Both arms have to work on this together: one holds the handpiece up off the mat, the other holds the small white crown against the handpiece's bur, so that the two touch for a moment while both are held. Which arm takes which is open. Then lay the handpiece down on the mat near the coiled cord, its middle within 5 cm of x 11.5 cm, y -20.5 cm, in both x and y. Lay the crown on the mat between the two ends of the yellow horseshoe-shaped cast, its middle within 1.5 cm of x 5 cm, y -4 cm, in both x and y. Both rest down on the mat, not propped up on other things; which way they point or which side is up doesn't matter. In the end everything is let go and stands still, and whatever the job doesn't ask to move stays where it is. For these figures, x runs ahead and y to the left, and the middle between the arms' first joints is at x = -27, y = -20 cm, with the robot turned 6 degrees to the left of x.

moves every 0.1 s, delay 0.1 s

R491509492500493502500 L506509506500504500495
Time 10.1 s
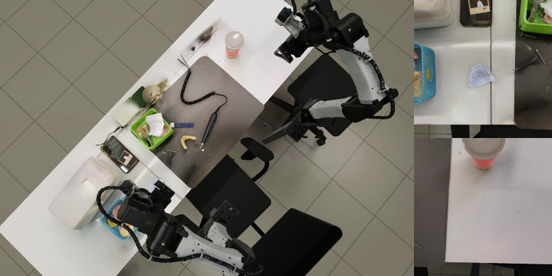C582 R566706361464588532564498577094 L451708228465589530565500576094

R481517483499485503500 L512518511501507500495
R480516482499484504500 L512517511501507501500
R474511480501481507493 L514512513503509504494
R471510479503479509493 L513509516505511506495
R475507480503481509500 L512508514505509505500
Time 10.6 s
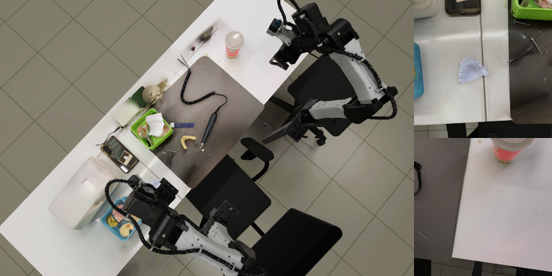C582 R561716354460589521551502586088 L456718231470590531571500570084

R473509480502480509500 L512510516505510504495
R470509479502478510500 L513512519506512504495
R474508481502480509500 L513510517506511504500
R472509479502479510493 L514510518506511504494
R470510478502478511493 L514511520507512504494
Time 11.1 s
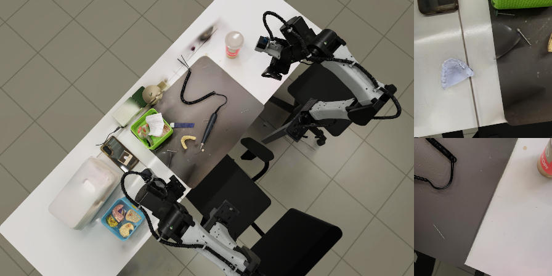C582 R554723348453587510532506595086 L460725235473590534578500563079

R474507479502481510500 L513509518506511503500
R472508478501479510500 L514511518506511503495
R470509478501478511500 L514511520507512504495
R474509480501480509500 L514509517507511503500
R472513478500479509493 L514509518507511503494
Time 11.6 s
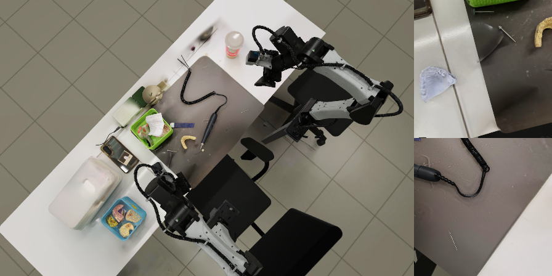C582 R545729340446584498508508599081 L466734240476589538585500553070

R469516477499477509493 L514511521507512503494
R473515479499480508500 L514509518507511503500
R471516478499479508500 L515511519507512503495
R470516476499477509500 L515511521508512503495
R473513479499480508500 L514508519507511503500
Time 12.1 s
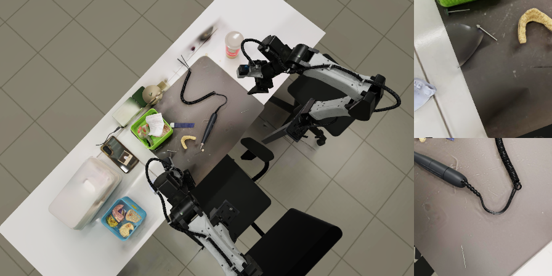C582 R536737332443580483482508598075 L472743246481588543591499542060

R473517476498479508493 L514510520507511502494
R472517474498477509493 L514511521507512502494
R476514477498480508500 L514509518507511502500
R475517476497479508500 L515511519507512502495
R473517474497477508500 L515513522507512502495
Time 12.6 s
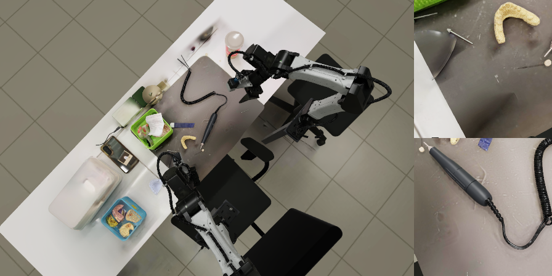C582 R529745325445578470462509592068 L477750250485588546595499532053

R476515476497480507500 L514510519506511501500
R475516474497478508493 L515513520506511501494
R472512474498477510493 L515516522506512501494
R475508477498480510500 L515516519505511500500
R472509475497479510500 L515517520505512500495
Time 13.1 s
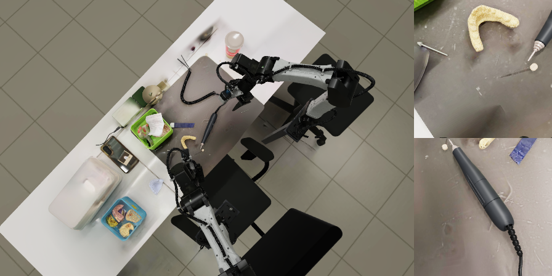C582 R521755317452575455441510580062 L482757255490586549598500520045

R470509474497477511500 L516516522506512500495
R473506478497480510500 L515514520506511500500
R475509476497479509493 L516515519505511500494
R478508477496480508493 L514512520506511500494
R477508476496480508500 L515513519506511500500
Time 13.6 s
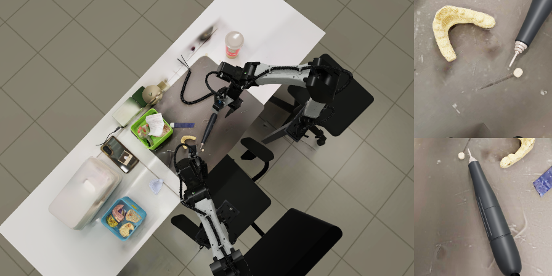C582 R512761310459572444424506564057 L487765260495586551600500510036

R486506480496485505500 L511508515505509500500
R491504482496487504500 L510506514505508500495
R492502483495488503500 L509504514505508500495
R491503483495489502500 L511507512504508499500
R494505483495490501500 L511506509503507499500
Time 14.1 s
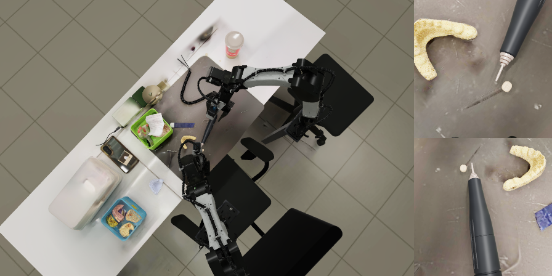C582 R505765306463569438414499551055 L490769264498584554600501502030

R498505484495491500500 L510505509503506499500
R499504485494491499500 L509504508503506499500
R499503485494492499500 L509505508503506499500
R500504485494492498500 L509505507503506498500
R502504485494493497500 L510504507503506498500
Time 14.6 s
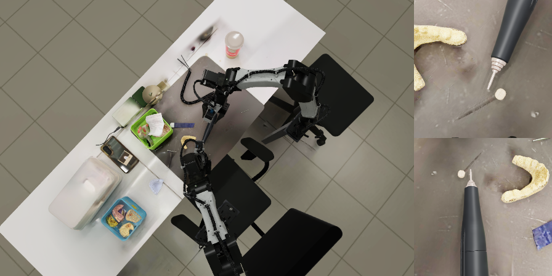C582 R502767303466568435410496543055 L492772265500584554600502498030

R504502487495494497500 L508502506503505498500
R506501489495496496500 L507500505502504499500
R507499489494496496500 L507500504502504499500
R506499490494497496500 L506500503502504498500
R506499490494497496500 L505500503502503498500
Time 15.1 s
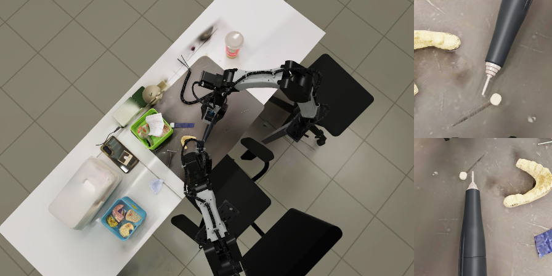C582 R501768302467568434409495541055 L492772266501583555600502496030

R506500491495498496500 L505501502501503498500
R505501493497499496500 L503501501
R503500496498499498500 L502500500
hold
hold
